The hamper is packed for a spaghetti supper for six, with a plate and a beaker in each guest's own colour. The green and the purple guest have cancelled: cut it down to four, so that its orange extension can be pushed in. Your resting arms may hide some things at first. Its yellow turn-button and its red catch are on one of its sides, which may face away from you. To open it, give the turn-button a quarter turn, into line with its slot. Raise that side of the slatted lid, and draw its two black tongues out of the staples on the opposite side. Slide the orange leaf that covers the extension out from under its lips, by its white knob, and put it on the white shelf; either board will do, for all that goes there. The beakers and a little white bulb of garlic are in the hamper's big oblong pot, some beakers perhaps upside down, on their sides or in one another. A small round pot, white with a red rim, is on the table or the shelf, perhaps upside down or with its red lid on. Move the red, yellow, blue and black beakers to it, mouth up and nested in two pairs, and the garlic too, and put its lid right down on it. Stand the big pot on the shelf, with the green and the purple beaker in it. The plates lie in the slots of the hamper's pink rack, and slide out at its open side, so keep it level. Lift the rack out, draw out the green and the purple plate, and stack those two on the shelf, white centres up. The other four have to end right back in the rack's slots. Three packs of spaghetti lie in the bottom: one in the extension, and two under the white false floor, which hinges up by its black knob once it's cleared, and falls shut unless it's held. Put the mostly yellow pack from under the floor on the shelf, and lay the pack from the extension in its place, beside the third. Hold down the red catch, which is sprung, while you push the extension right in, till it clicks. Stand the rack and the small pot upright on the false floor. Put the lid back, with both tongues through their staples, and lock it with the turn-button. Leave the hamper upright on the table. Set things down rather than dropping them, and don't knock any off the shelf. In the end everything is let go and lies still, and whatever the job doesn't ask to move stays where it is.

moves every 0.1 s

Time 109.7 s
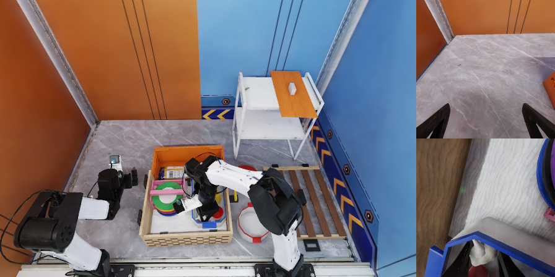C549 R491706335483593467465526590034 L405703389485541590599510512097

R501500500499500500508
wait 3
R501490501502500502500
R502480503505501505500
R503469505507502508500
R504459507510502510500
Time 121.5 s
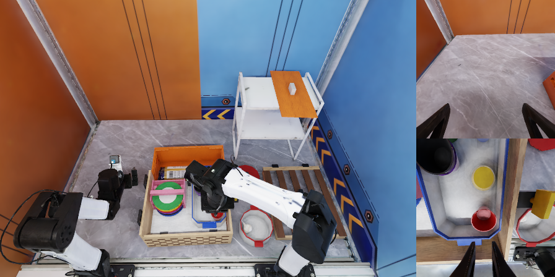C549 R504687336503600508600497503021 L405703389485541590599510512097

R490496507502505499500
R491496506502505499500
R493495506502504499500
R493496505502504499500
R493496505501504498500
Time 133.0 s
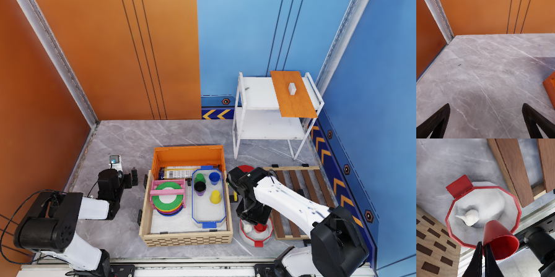C549 R538700328515598491584483448004 L405703389485541590599510512097

R499524498500499501500
R500523498
R499521498
R500521497
R500520497
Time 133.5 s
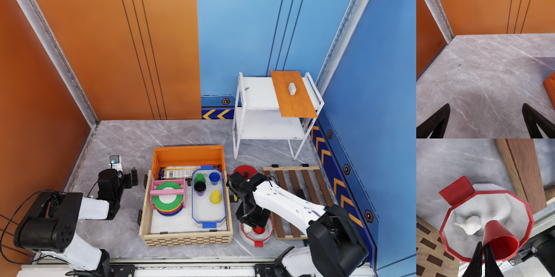C549 R537706328514599493584485448004 L405703389485541590599510512097

R501520496
R501515496
R501515495497499498500
R502514494497499498500
R504515491495499497500
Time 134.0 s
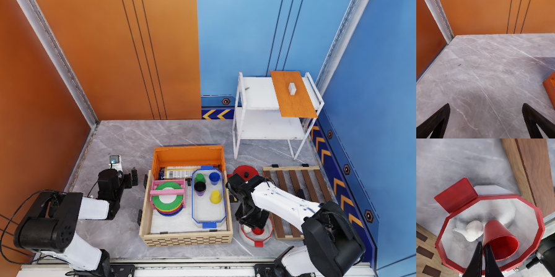C549 R537710328514599493584484448004 L405703389485541590599510512097

R506513488495499497500
R506511488495499497500
R505510489495499497500
R504508491496499498500
R504508492496499498500
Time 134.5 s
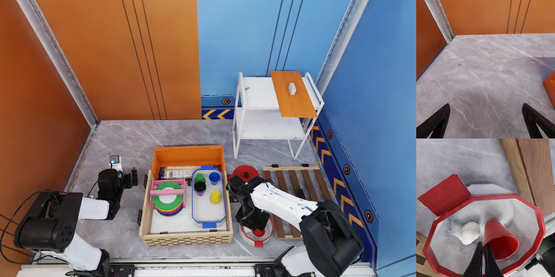C549 R538711327515598491584482448004 L405703389485541590599510512097

R503507492496499498500
R503507492496499498500
R503506493497499498500
R501504495
R500502498
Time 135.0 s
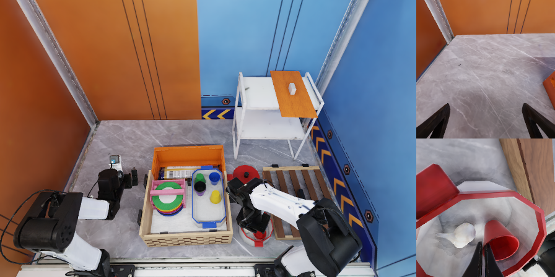C549 R539713325517598488584479450004 L405703389485541590599510512097

hold
hold
hold
hold
R500500499500500500514
R500500499500500500511
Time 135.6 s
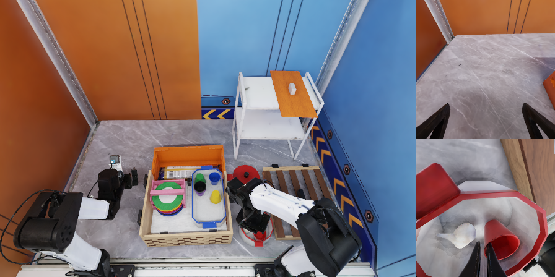C549 R539713325517598488584479450008 L405703389485541590599510512097

R500500500500500500506
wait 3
R500495500503500503500
R500490500506500505500
R499482501512500509500
R498475502516500512500
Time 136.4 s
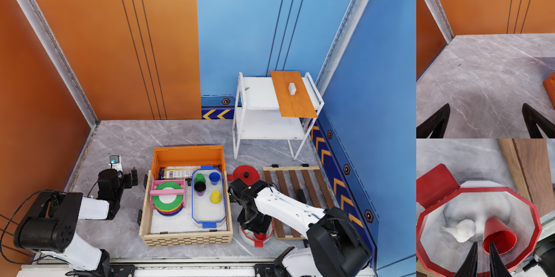C549 R539710325512599496585488449015 L405703389485541590599510512097

R501463498510497507505
R504454494503494502505
R496450505498486497500
R485449520499478496500
R479451527499474495500
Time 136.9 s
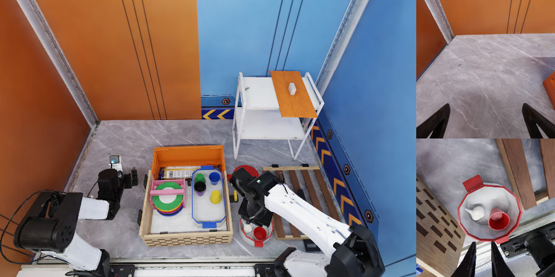C549 R535693329508600503591494458019 L405703389485541590599510512097

R478454529499473494500
R479455529500474495500
R478456530501474495500
R478465530502476496500
R478474530503478497500
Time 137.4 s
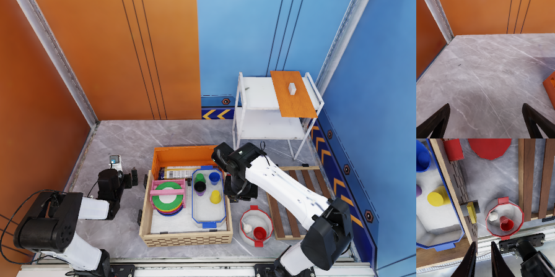C549 R524678343510599507599491485019 L405703389485541590599510512097

R480481528504480499500
R478487529503479498500
R475490531503477498500
R472497534504478498500
R471502535506479499500
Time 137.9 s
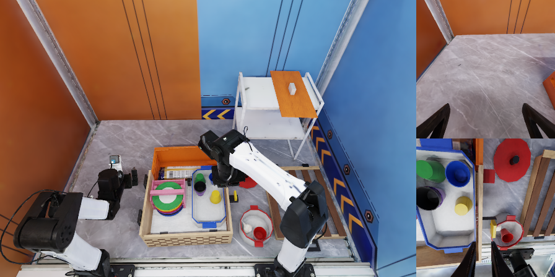C549 R516676353510599510599489506019 L405703389485541590599510512097

R475502531507482501500
R475504531507483501500
R475505531507484501500
R476508530506484501500
R478509528505485500500
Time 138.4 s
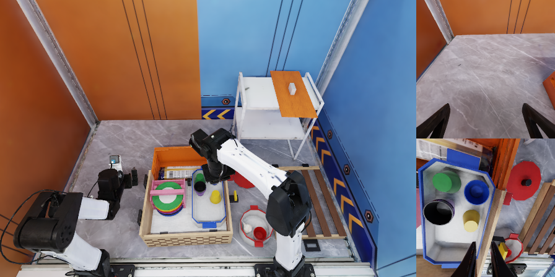C549 R508682362511599512596486526019 L405703389485541590599510512097

R481507524504486500500
R482504522504487500500
R484503519504488500500
R486503517503489500500
R489499514504492501500
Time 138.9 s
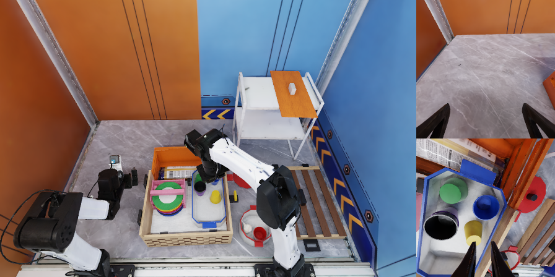C549 R504687366513598512591484538019 L405703389485541590599510512097

R489498514504493501500
R489497514504493501500
R489498514504494501500
R489499513504495501500
R490499513504495502500
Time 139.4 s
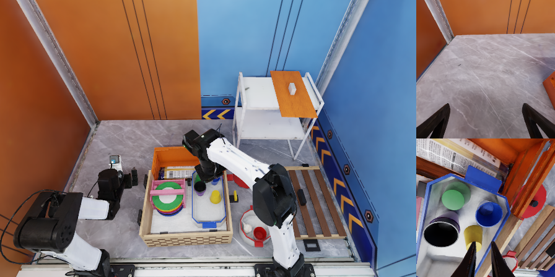C549 R503689368513598513589482542019 L405703389485541590599510512097

R490496513504496502500
R490496513504496502500
R489496513504497502500
R491497511504497502500
R492496510504498502500
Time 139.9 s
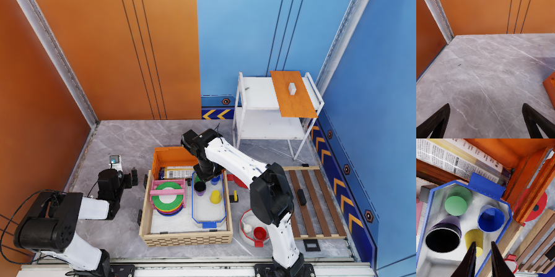C549 R501690370513598513588482544019 L405703389485541590599510512097

R493495509504498502500
R494494508503498502500
R494494508503498502500
R494494508503498502500
R495495507503498502500
R497498505
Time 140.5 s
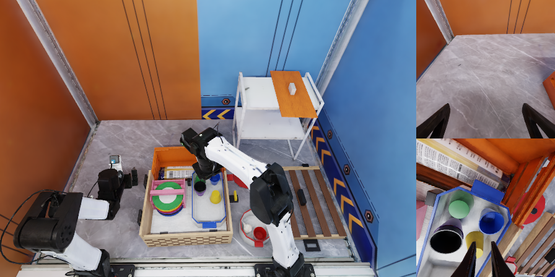C549 R500689371511598516588483545020 L405703389485541590599510512097

R498499503
R499499502
hold
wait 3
R499506501498500498500
R498513501496499497500
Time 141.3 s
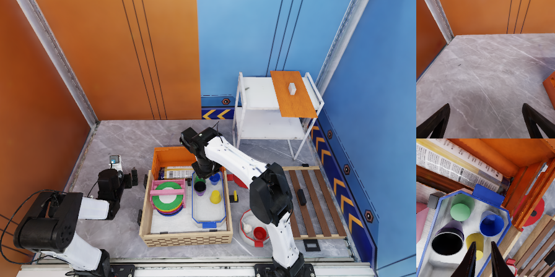C549 R499689373511598517587483545020 L405703389485541590599510512097

R499518500495499496500
R501519497494499495500
R502515496495500496500
R502512497496500496500
R502510496497500497500
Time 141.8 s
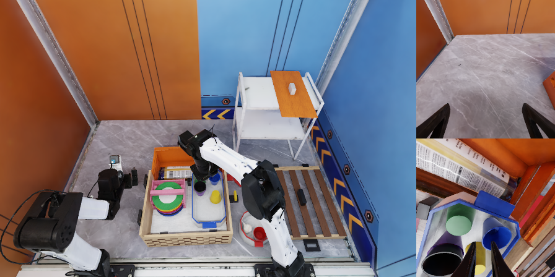C549 R498696373515598513586481547020 L405703389485541590599510512097

R502510496497500497500
R502507496497500498500
R502508496497500497500
R502509496497500497500
R502509496497500497500
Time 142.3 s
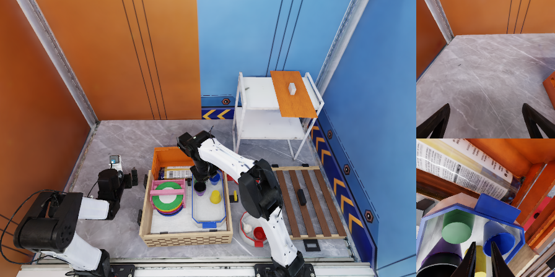C549 R498698374516598511586481547020 L405703389485541590599510512097

R502508496497500497500
R502505496497500498500
R502503496
R502501495
R502501495
R502501495
R502501495
R502501495
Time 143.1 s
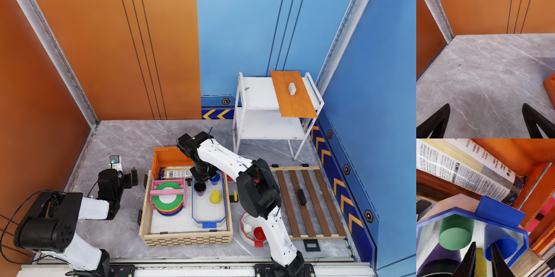C549 R499700373518598509586480547020 L405703389485541590599510512097

R502501496
R501501497
R501501498
hold
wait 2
R500500499500500500495
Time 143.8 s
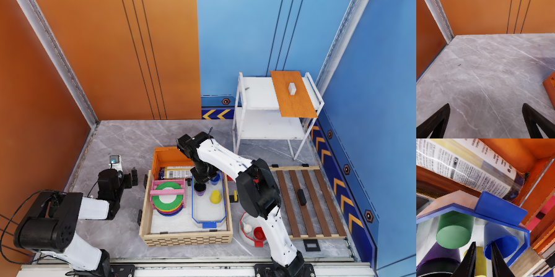C549 R499700373519598508586480548019 L405703389485541590599510512097

R500500499500500500495
R500500499500500500494
R500500500500500500495
R500500500500500500495
R500500500500500500495
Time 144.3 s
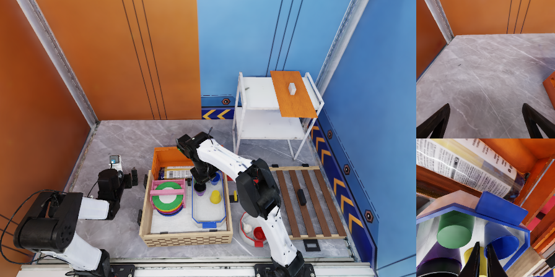C549 R499700373519598508586480548008 L405703389485541590599510512097

R500500500500500500495
R500500500500500500495
hold
hold
hold
R500500500500500500507
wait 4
R500490500502500502500
R500479499504500504500
R501469499507500506500
R501459499509500508500
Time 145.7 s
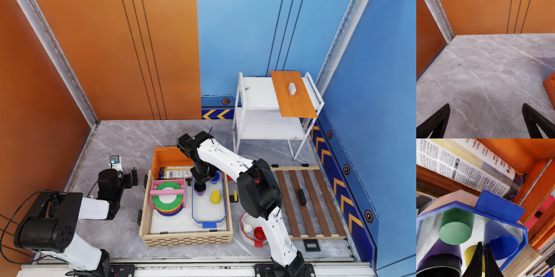C549 R499698373517598510586480547004 L405703389485541590599510512097

R502452498510501509500
R502452498510502510500
R507453492510508510500
R511452488511514511500
R521449478510519511500
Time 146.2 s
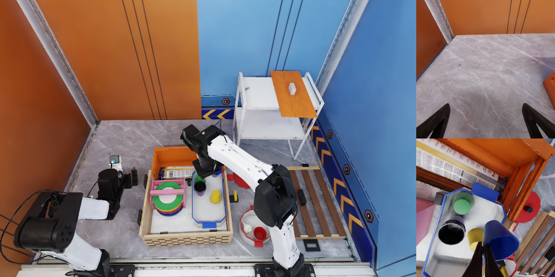C549 R501682370508598520590484540004 L405703389485541590599510512097

R527447471509521511500
R530456467507520509500
R530467466505519507500
R529478467502518504500
R530488467500516503500
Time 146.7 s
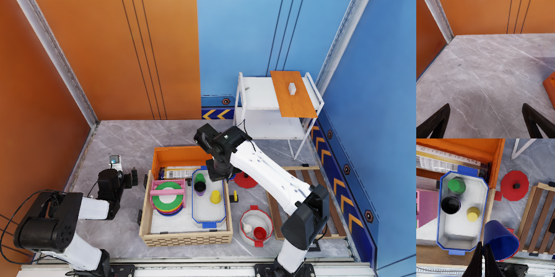C549 R510668358504597525597491521004 L405703389485541590599510512097

R531493466499515502500
R531495464498514501500
R530496464498513501500
R529499464497513501500
R527502467497512501500
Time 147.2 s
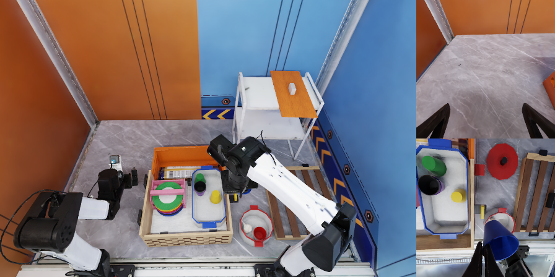C549 R523667343508598519599491506004 L405703389485541590599510512097

R523507471497511502500
R520512473498509502500
R520518474496507500500
R519521475495505499500
R515522480495504499500
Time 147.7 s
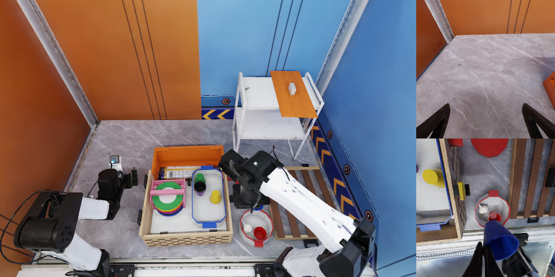C549 R531673332511599512599489499004 L405703389485541590599510512097

R512524483496503498500
R508522487497503499500
R506521490498502499500
R505519492498502500500
R505518492498502499500
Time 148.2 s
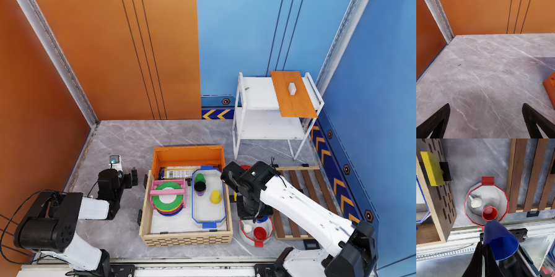C549 R535682327516599504599484499004 L405703389485541590599510512097

R505516493498502499500
R505514493499502500500
R503510496
R502509496500502501500
R502508497500502500500
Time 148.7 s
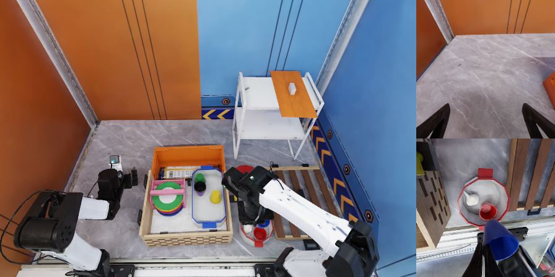C549 R537686324518598501598482500004 L405703389485541590599510512097

R502508497
R503508496500501500500
R503509496499501500500
R502507497
R502506497
